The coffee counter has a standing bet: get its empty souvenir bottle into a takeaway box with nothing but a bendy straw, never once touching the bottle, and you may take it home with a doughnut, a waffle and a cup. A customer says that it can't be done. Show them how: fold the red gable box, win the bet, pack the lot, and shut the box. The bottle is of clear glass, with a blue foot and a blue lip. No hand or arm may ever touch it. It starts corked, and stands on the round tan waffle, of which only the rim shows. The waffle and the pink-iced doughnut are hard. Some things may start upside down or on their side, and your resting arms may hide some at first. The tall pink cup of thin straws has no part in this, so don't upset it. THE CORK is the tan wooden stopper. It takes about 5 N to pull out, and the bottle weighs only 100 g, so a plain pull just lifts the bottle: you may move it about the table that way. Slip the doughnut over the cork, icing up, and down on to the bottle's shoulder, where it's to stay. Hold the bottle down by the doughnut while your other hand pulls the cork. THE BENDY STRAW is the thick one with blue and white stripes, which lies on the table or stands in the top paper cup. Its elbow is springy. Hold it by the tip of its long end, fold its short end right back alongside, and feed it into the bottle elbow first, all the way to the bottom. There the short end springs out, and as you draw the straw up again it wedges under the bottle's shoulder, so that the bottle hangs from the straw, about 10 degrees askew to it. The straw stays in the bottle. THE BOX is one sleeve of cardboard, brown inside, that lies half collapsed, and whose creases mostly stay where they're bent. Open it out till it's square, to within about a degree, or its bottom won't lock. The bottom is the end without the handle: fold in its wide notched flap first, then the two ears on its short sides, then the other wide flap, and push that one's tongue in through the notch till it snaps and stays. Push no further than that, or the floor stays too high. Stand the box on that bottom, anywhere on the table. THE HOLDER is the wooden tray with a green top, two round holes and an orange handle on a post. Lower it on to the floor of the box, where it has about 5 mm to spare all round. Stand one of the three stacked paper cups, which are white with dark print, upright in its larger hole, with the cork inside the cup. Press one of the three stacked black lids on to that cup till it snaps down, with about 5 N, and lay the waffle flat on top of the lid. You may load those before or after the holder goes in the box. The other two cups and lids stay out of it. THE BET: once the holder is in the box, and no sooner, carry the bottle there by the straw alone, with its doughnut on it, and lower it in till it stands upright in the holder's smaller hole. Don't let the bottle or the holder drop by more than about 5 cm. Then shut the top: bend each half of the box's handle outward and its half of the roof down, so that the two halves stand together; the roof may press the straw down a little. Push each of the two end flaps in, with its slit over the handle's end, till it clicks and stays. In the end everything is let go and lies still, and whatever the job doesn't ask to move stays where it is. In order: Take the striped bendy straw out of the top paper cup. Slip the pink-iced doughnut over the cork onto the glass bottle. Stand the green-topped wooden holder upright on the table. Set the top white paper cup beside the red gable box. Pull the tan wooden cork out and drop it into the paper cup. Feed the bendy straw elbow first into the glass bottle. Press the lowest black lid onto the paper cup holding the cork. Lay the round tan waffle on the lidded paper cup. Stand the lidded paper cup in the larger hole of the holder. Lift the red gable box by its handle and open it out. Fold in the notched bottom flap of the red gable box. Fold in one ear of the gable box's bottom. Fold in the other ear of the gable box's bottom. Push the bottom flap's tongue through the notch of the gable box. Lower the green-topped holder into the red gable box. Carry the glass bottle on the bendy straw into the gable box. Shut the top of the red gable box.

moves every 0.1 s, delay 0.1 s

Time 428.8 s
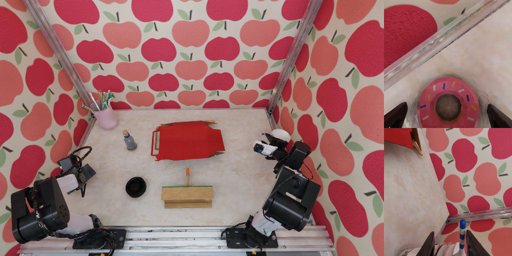C550 R581677382475521594534411529037 L354713352449576541564502576094

R512490507503505497495 L498502503501499501495
R511491506502505498495 L499502501500499500495
R510492505502504498492 L500504499499499500492
R510493505502504498492 L500504499499500499492
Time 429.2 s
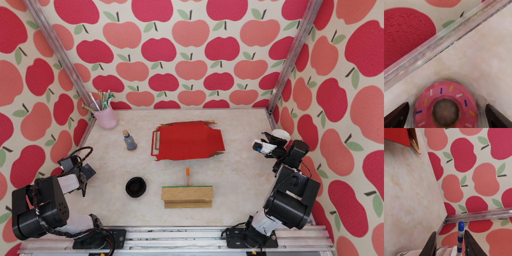C550 R582676383476520595533410527031 L354713353448574543564501577089

R509493505501504498492 L500505499499500499492
R509494504501504499492 L500505498499500499492
R509494504501504499492 L500505498498500499492
R509495504501504499492 L501505498498500499492
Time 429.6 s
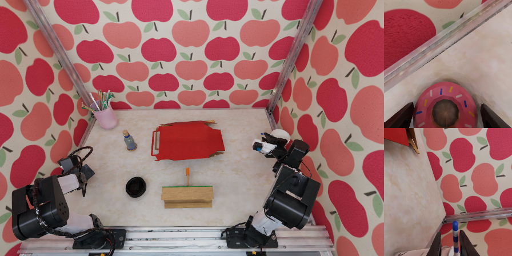C550 R582676384476519595533409527019 L354713353448574543564500577077

R509495504500504499492 L501505498498500499492
R509496504500504499494 L501505498498500499492
R509496504500504499495 L501506498498500499495
R509496503500504499495 L501506498498500499495
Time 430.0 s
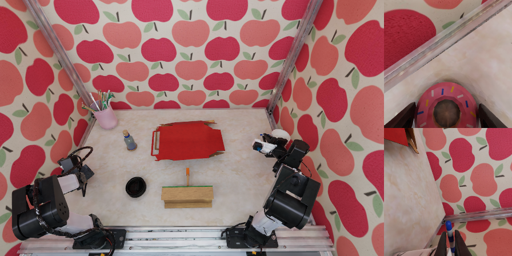C550 R582675384476519595532409526008 L354713353448574543564501577073

R509497503500504499495 L500505498498500499506
R508499502499504500495 L500505498
R508501502498504500495 L501506498
R508501502498504500495 L501505498
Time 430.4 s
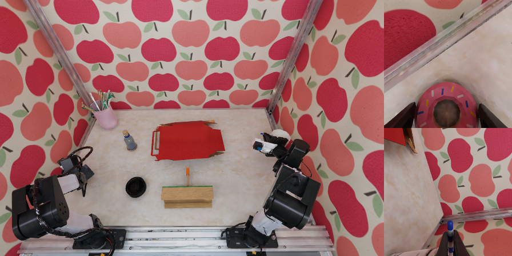C550 R582674384476518596531408525006 L354713353448574543564501577073

R508501502498504500506 L501505498
R508501502498504500500 L500505498
R508501502498504501500 L500505498
R508501502498504500500 L500505498
R507501502498504501500 L501505498
R507501502498503501500 L501505498
R506501501498503501500 L502490499
R506501501498503501500 L503476500498501499500
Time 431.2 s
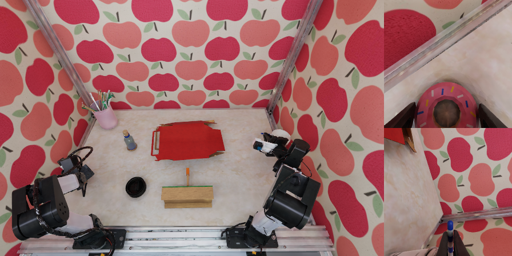C550 R583674384477518596531408524006 L354713353448574543564501577073

R506501501498503501500 L511467508498506499500
R506501501498503501500 L517462518500511499500
R506501501498503501500 L524467523498515499500
R500479500500503500500 L533469526497519498500
